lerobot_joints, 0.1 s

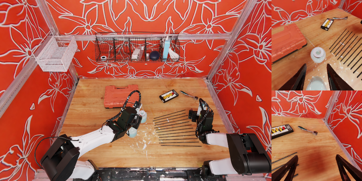R joints 1 82 19 41 19 -4, 363 -351 91, 88 -31 -37, -25 -95 20, 93. L joints -43 79 42 0 -10 -6, 306 61 128, 70 -40 -59, -51 -86 -2, 49. Camera -130 69 877, 65 0 -76, 0 -100 0
{"right_j1.pos": 1.3, "right_j2.pos": 82.4, "right_j3.pos": 18.7, "right_j4.pos": 40.8, "right_j5.pos": 18.6, "right_j6.pos": -4.0, "right_grip.pos": 100, "left_j1.pos": -43.4, "left_j2.pos": 78.7, "left_j3.pos": 41.5, "left_j4.pos": 0.1, "left_j5.pos": -9.9, "left_j6.pos": -5.8, "left_grip.pos": 53}

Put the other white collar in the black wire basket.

{"right_j1.pos": 1.3, "right_j2.pos": 82.4, "right_j3.pos": 18.7, "right_j4.pos": 40.8, "right_j5.pos": 18.6, "right_j6.pos": -4.0, "right_grip.pos": 100, "left_j1.pos": -43.9, "left_j2.pos": 78.4, "left_j3.pos": 42.0, "left_j4.pos": 1.6, "left_j5.pos": -10.6, "left_j6.pos": -6.6, "left_grip.pos": 53}
